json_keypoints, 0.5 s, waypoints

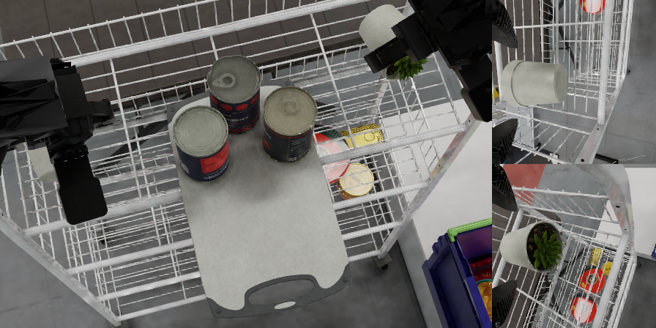R 591 -293 122, 36 -9 -93, -25 95 -19, 91. L 589 220 119, 27 20 -94, -8 98 19, 91. Camera 153 70 1093, 31 -9 -95, -28 -96 0
{"right": {"points": [547.7, -281.8, 233.2, 604.3, -345.9, 132.3, 576.9, -240.0, 111.1]}, "left": {"points": [556.0, 195.8, 231.8, 584.5, 274.5, 129.4, 593.5, 165.4, 108.6]}}

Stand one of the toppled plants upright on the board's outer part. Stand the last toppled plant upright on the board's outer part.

{"right": {"points": [571.8, -286.7, 170.2, 628.3, -350.3, 68.9, 599.9, -244.7, 48.0]}, "left": {"points": [574.9, 210.1, 165.8, 603.0, 289.0, 63.4, 611.8, 180.3, 42.4]}}
